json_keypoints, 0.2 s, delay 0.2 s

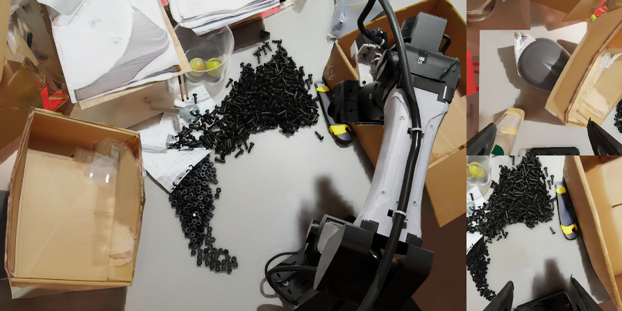R 172 -374 202, 36 1 -93, -47 -86 -20, 53. L 269 274 304, 43 -2 -90, -1 -100 2, 92. Camera -14 -18 932, 29 -19 -94, -55 -84 0
{"right": {"points": [128.4, -375.7, 313.5, 188.9, -342.7, 208.7, 154.2, -405.4, 194.3]}, "left": {"points": [217.2, 275.9, 412.1, 268.5, 217.9, 304.8, 269.5, 329.5, 303.0]}}

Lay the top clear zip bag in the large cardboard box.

{"right": {"points": [132.7, -317.4, 317.8, 203.2, -284.5, 219.4, 163.7, -343.0, 198.9]}, "left": {"points": [217.1, 276.0, 412.2, 268.5, 217.9, 305.0, 269.6, 329.7, 303.1]}}
